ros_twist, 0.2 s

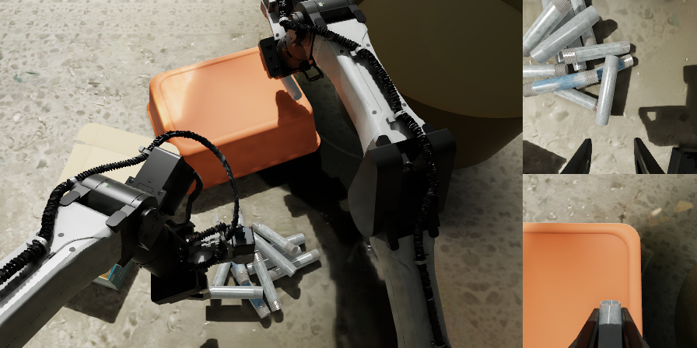R 580 -42 157, 52 21 -83, 38 -93 0, 20. L 180 83 107, -7 -36 -93, -98 -16 14, 39. Camera 0 4 720, 51 -2 -86, -1 -100 1

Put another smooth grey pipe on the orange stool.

right_twist: {linear: {x: 0.001, y: -0.001, z: 0.004}, angular: {x: 0.01, y: -0.01, z: 0.04}}
right_gripper: {position: 0.000}
left_twist: {linear: {x: -0.001, y: -0.036, z: -0.025}, angular: {x: -0.02, y: -0.25, z: -0.39}}
left_gripper: {position: 0.039}
